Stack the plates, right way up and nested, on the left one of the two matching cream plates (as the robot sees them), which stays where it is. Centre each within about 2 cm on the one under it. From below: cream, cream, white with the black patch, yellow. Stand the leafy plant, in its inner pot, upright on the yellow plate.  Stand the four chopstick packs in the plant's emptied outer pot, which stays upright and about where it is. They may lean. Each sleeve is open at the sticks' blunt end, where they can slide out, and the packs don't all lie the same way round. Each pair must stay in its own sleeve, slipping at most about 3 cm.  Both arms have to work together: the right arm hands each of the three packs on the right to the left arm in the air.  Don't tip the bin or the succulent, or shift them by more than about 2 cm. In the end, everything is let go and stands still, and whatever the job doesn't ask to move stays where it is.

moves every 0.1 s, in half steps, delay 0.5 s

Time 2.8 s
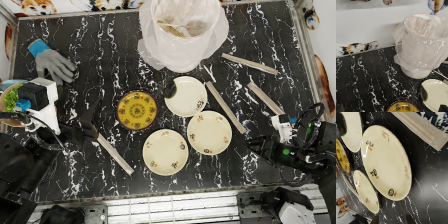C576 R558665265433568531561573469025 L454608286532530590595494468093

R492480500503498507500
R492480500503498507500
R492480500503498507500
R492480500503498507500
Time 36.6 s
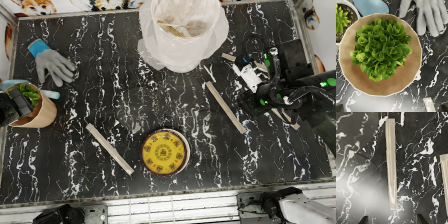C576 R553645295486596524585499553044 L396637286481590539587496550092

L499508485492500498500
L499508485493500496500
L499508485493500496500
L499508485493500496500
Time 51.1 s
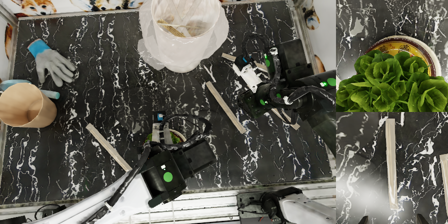C576 R553645295486596524585500553044 L495655260493595532599504511078

L506510501498500498515
L506510501498498498515
L506510501498500498511
L506508501
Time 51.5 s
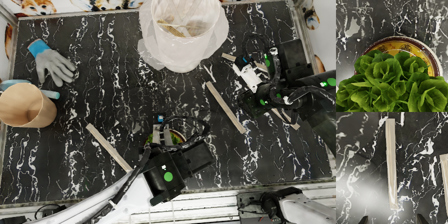C576 R553645295486596524585500553044 L496657261494594534599502511078

L506508501
L506506501
L508490493
L506474489
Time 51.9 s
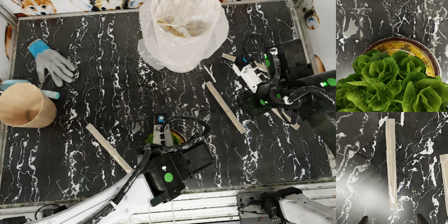C576 R553645295486596524585500553044 L496657261494594534599502511092

L508448479
L511422476
L504408472499496496500
L492406470498494498500
L454432474498486500460
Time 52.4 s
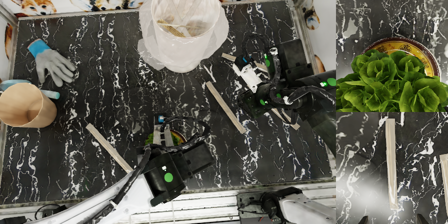C576 R553645295486596524585500553044 L496657260494594534599502510092

L424456482496478499460
L415476488496476501472
L407492495496474501493
L408502499496472501500
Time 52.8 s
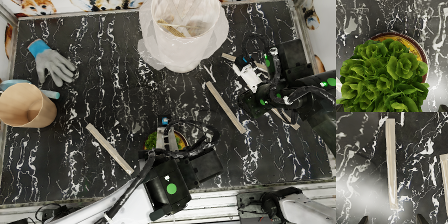C576 R553645295486596524585500553044 L499645256496594535599500511083

L404508500496470501500
L433502500496478499500
L434502500497478497500
L429504499497476497500
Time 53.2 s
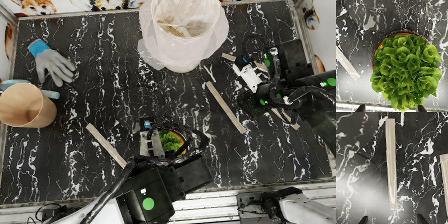C576 R553645295486596524585500553044 L487640255493594534598500521046

L412508500497470497500
L437502499497478497500
L443504498497478497500
L449508499495478497500
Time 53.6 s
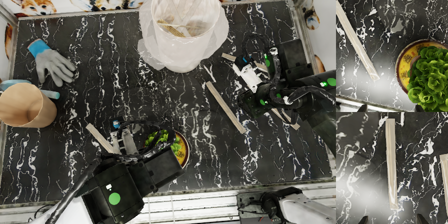C576 R553645295486596524585500553044 L476641255489594532595500531046

L445512500495476497500
L453508500495480497500
L472504496495488497500
L484508501495484497500
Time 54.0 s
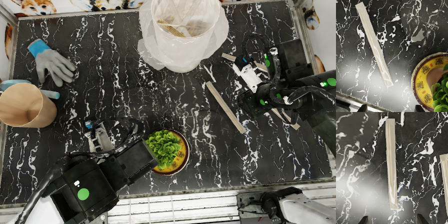C576 R553645295486596524585500553044 L464641256486594531590500543046

L487512503495480497500
L486516507495476497500
L488518508493474496500
L495516505495482497500
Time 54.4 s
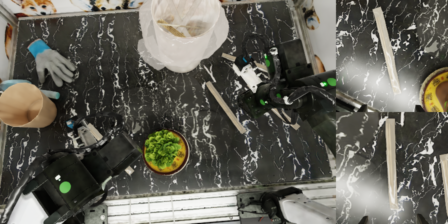C576 R553645295486596524585500553044 L456642257482594529585500553046

L503514505495484495500
L511514506495484495500
L512516511495482495500
L512512509495484495500
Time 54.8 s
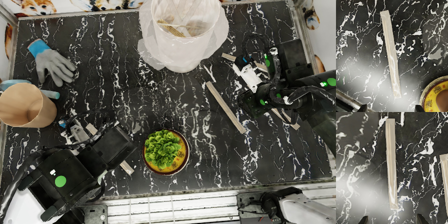C576 R553645295486596524585500553044 L454643259479594527580500560046

L510504508497488493500
L509500504498492491500
L509498504498494491500
L509498504498496491500
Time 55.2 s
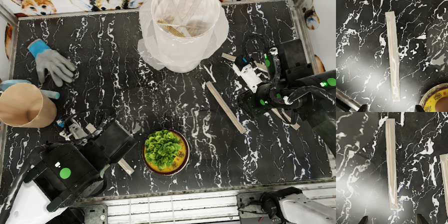C576 R553645295486596524585500553044 L453645260477594524576502565046

L509498504498496491500
L512498503497496493500
L512498503497496493500
L512498503497496493500
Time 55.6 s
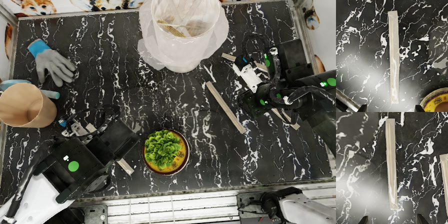C576 R553645295486596524585500553044 L453646260476594523573502568046

L510498502497498493500
L510498502497498493500
L510498502497498493500
L510498502497498493500
L510498502497498493500
L510498502497498493500
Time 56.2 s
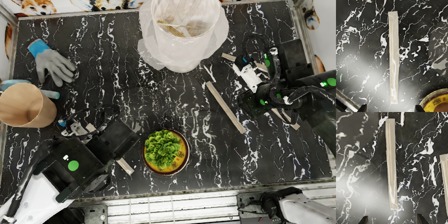C576 R553645295486596524585500553044 L453646260476594523573502569046

L510498502497498493500
L507498504
L506498501
L504500501
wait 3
R497516505 L494512507495500495500
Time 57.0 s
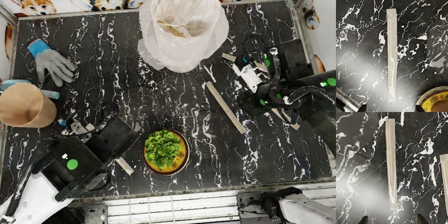C576 R553645295486596524585500553044 L454646260478595522572501569046

R494532509498498500500 L487524514492500490500
R488560518496498499500 L477542522485502485500
R485584521493498496500 L471558522477506481500
R482586525495498497500 L473562521476508479500
R478584528497498497500 L477568524474512476500
R477582532501498496500 L479572524475514472500
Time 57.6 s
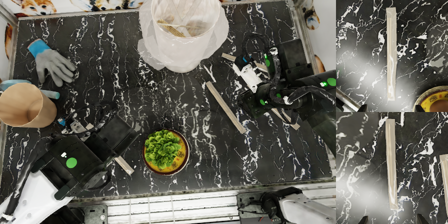C576 R553645296485596524585499553044 L453646262480596521570499571046

R482576529 L481566523477514473500
R485574523501500496500 L481568523477514473500
R490568520 L480570524476514470500
R490554516 L484562519479514473500
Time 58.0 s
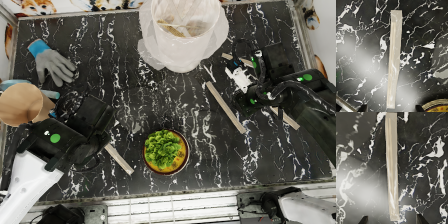C576 R551658298487597518584501554044 L447654266488599510567501574046

R494558509 L489562514485512476500
R495562505 L497560514490512479500
R497562503 L501566506493510484500
R498556502 L502574498494508491500
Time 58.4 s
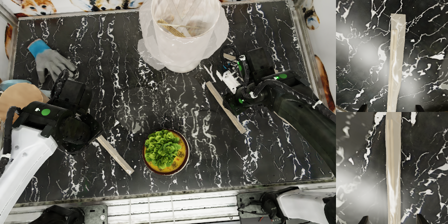C576 R549671302488598517584501555044 L440666272502600494568503574046

R497546503 L506564493497508493500
R497542503 L505552495499506496500
R498540502 L505544497
R498540498 L503542495
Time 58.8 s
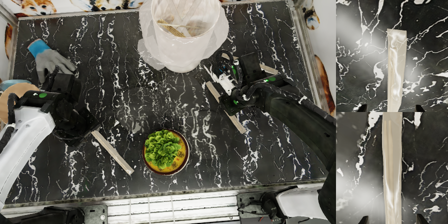C576 R549678302488598517584501555044 L438673275510599489569501572046

R498530498 L502542490
R499520496 L502540490
R499520496498500500460 L502530490
R499520494498500498460 L502520490
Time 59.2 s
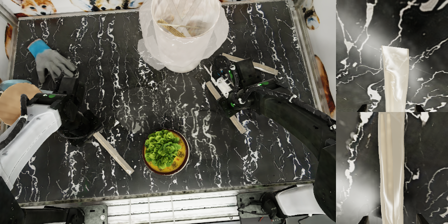C576 R548684303488598518584500555044 L439682275511599488571501570046

R502520490497500497476 L503516488
R504520491497500497481 L503514486
R504520491497500497481 L501514484
R504520491497500497481 L501514486
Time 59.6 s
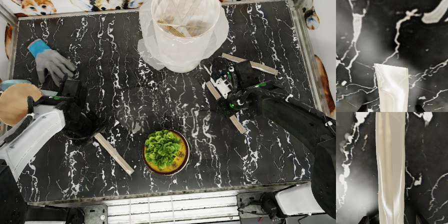C576 R548685304487597519584501555022 L439686275511599488571500570046

R504520491 L501514486496502499460
R504520491 L501514484496502499460
R504520491 L498514481494502501475
R504520491 L498508481494502501481
R504520491 L498508481494502501481
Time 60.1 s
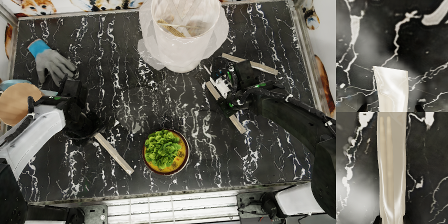C576 R548685304487597519584501555020 L439686275512599489571499570036

R504520491 L498508481494502501481
R504502493 L498508481
R503484495 L498508481
R503452497497502495490 L499490484
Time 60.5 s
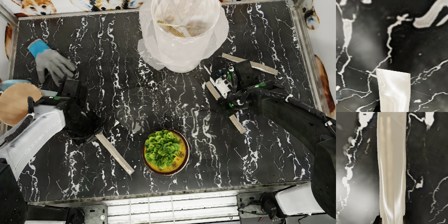C576 R548685304487597519584501555020 L439686276513599490571498570020

R500420498497504497490 L499472485
R498400489496516501490 L499440487
R499394475491528504490 L499408496498500502490
R499416459484536507490 L492386507507500508490
R499440449478540508490 L482382506510498512490
R498462451478536508490 L478406495507498514490
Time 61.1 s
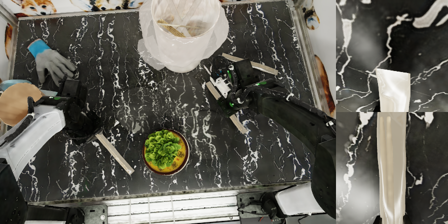C576 R548682304488598517584501555020 L439686275513599489571499570020

R496466452479536510490 L469416491508496520490
R492460460483536511490 L460416494513492527490
R491456465487534512490 L457414501517492528490
R489452467487536512490 L451406508522492531490
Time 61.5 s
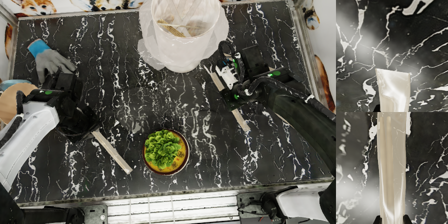C576 R548667302488598515592505540020 L438671278511599492572498570020

R489452465485538511490 L449404508524492534490
R491456465485536511490 L452412506522492533490
R491456463485536511490 L451410508524490534490
R492454461485538511490 L449408508525490536490
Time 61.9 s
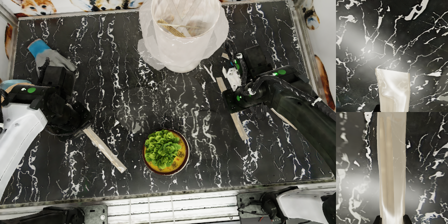C576 R548663297487599509597511523020 L433661279501600499570500571020

R491456463487534512490 L451412508525492534490
R489456465487536512490 L449406508527492534490
R489456463485538511490 L449402510529492537490
R489458467485534511490 L453408510527492534490
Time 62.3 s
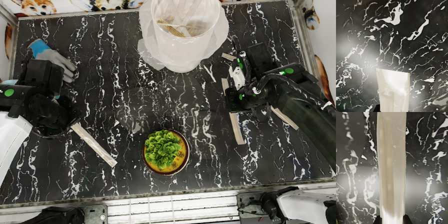C576 R547659293484599506599515505020 L427649281487599509568502574020

R487458466485536511490 L450404512529492535490
R485458466485536511490 L447402511529490537490
R485460466486534509490 L449406510527490534490
R482460470486536509490 L444402513529490535490
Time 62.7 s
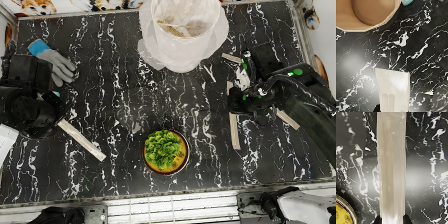C576 R547655290481598503598519489020 L421640282474595517565504576020

R480460469486538509490 L440402512529490537490
R482464472486536509490 L442406512529490535490
R477464473484536509490 L432404514531488537490
R475462474484538509490 L424402519533486538490
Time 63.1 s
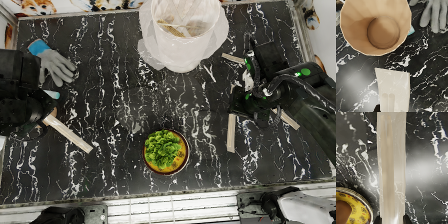C576 R545650286478597500593521469020 L414628286459587528562505579020

R474466478486536509490 L428406519531486535490
R470470479484536509490 L424408523533486536490
R465472482482538508490 L419410526533484538490
R463472484482536506490 L419414526533484536490
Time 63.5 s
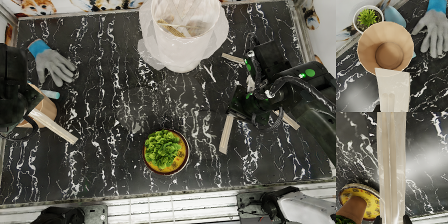C576 R543646284475597498586522454020 L408620287447579532559506581020

R455480488480536506490 L415420527531482535490
R452490494478536506490 L412428528531480535490
R449496497477536503490 L412436528527480534490
R437498507477538503490 L418448530524480532490
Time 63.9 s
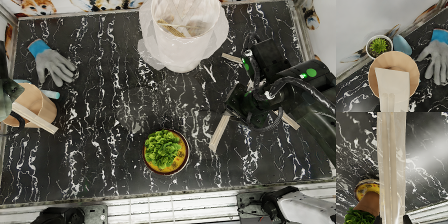C576 R538642282470595497575522437020 L395611291433565536551506586020

R423500514477538503490 L423454533522482529490
R427502515479534504490 L437458527521484527490
R426506519479534502490 L451462520518488522490
R426506521479534502490 L464462515517490518490
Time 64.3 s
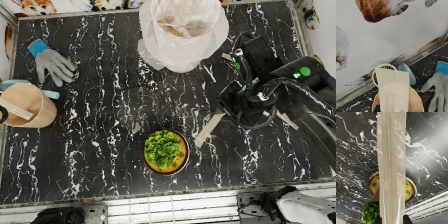C576 R530640282467594495563518425020 L382604294422552536543502590020

R426506523479532502490 L471464510515492515490
R444508515484526501490 L478470508512492513490
R455506509485524501490 L485476503510494510490
R460504506488520499490 L489480502509494508490
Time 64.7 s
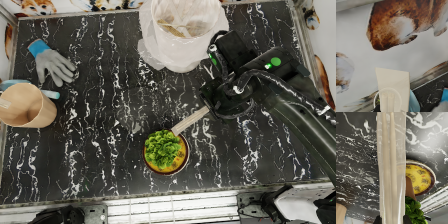C576 R519641285465593491551511415020 L373602298416543533537501593020

R460502508487518501490 L492480500509496508490
R464504505488514499490 L492482498509496508490
R473508500488512499490 L492482498507496506490
R480506498490510498490 L494480499507496506490
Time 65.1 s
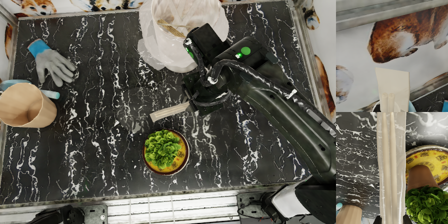C576 R511642289464593489541506409020 L371600300414539533536500593020

R482504496492508498490 L493478496509494506490
R480504498492506498490 L495478497509496506490
R480506498492506498490 L495478497509496506490
R480508498490506498490 L494478499509496506490
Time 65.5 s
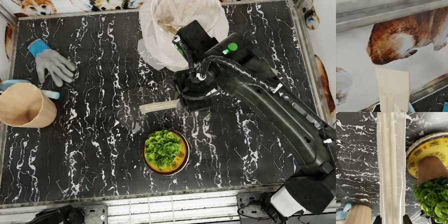C576 R505642291462592489534503406020 L371601300414539533536500593020

R487508493492504498490 L494478499509496506490
R491504492492504498490 L495478497509496506490
R496504491494502499490 L495478497509496506490
R496504489 L495478497509496506490
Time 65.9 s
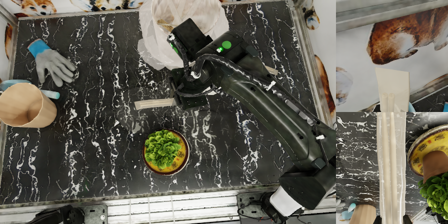C576 R502642292462592490531502405020 L370601300414538533536500593020

R496504491 L495478497509496506490
R496504489 L495478497509496506490
R496504489 L495482497507496506490
R498504489 L497486497505496503490
